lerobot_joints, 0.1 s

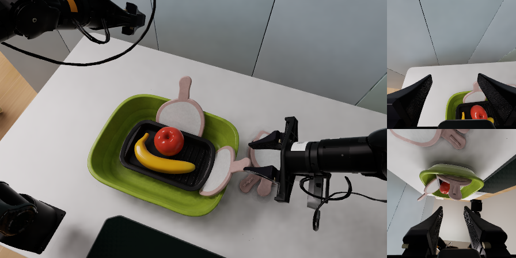R joints 7 95 -52 57 65 54, 259 -101 194, -2 78 -63, -99 -11 -10, 46. L joints -11 78 -63 16 28 -21, 416 253 326, 77 -10 -63, -7 -99 7, 94. Camera 24 -58 700, 44 17 -88, 35 -94 0
{"right_j1.pos": 7.0, "right_j2.pos": 94.6, "right_j3.pos": -51.6, "right_j4.pos": 57.0, "right_j5.pos": 64.9, "right_j6.pos": 54.2, "right_grip.pos": 46, "left_j1.pos": -11.4, "left_j2.pos": 77.9, "left_j3.pos": -63.5, "left_j4.pos": 15.6, "left_j5.pos": 27.7, "left_j6.pos": -21.0, "left_grip.pos": 94}

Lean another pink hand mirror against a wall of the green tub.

{"right_j1.pos": 6.0, "right_j2.pos": 94.1, "right_j3.pos": -55.6, "right_j4.pos": 47.7, "right_j5.pos": 66.1, "right_j6.pos": 51.6, "right_grip.pos": 46, "left_j1.pos": -11.4, "left_j2.pos": 77.9, "left_j3.pos": -63.5, "left_j4.pos": 15.6, "left_j5.pos": 27.7, "left_j6.pos": -21.0, "left_grip.pos": 94}
